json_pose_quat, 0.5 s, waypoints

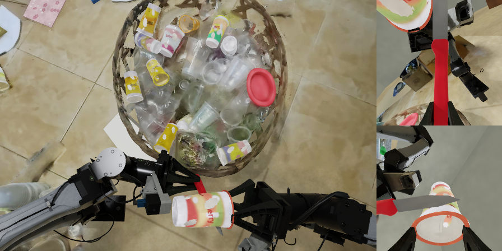R 23 -76 583, 0 96 28, -47 -24 85, 60. L 72 -12 472, -18 -98 -3, -78 16 -60, 18. Camera 47 -2 1085, 25 1 -97, 1 -100 -1
{"right": {"position": [0.023, -0.076, 0.583], "rotation": [0.195, -0.148, 0.583, 0.775], "gripper": 0.060}, "left": {"position": [0.072, -0.012, 0.472], "rotation": [0.367, 0.257, -0.668, 0.594], "gripper": 0.018}}

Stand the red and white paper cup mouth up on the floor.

{"right": {"position": [0.020, -0.073, 0.578], "rotation": [0.202, -0.166, 0.585, 0.768], "gripper": 0.058}, "left": {"position": [0.070, -0.012, 0.473], "rotation": [0.367, 0.258, -0.666, 0.596], "gripper": 0.000}}
